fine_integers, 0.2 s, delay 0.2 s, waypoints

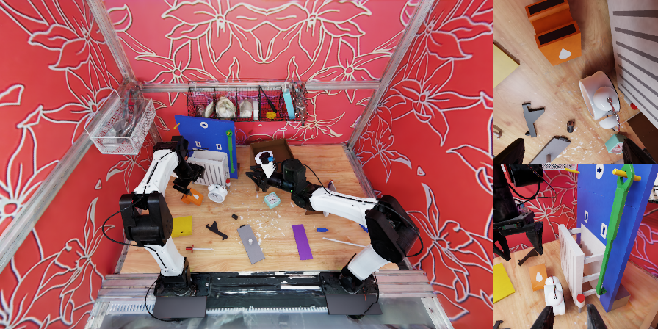R 344 49 256, 51 85 -16, 86 -51 0, 29. L 340 282 173, 12 -18 -98, 86 -47 19, 81. Camera -153 63 862, 66 0 -75, -1 -100 -1
34433,4938,25559,-17388,-9936,-14844,2932,33955,28214,17303,25293,14763,186,8065

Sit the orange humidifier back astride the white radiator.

34426,4846,25572,-17453,-9905,-14810,2986,34962,32225,15531,23503,17891,-2619,8180
